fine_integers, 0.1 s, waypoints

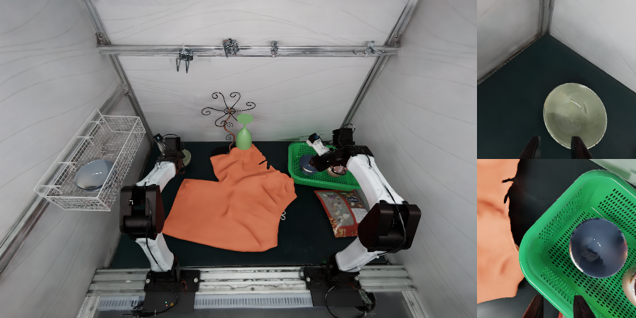R 418 -284 217, 54 22 -81, 49 -86 10, 26. L 503 383 174, 72 41 -56, 59 -79 18, 27. Camera -130 64 877, 65 -2 -76, -1 -100 1
41803,-28384,21686,-28216,-7956,-9422,2565,50258,38275,17357,-24762,-9582,-13889,2721

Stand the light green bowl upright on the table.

41768,-28382,21727,-28283,-7982,-9368,2636,49749,38317,17086,-24861,-9510,-13545,2788
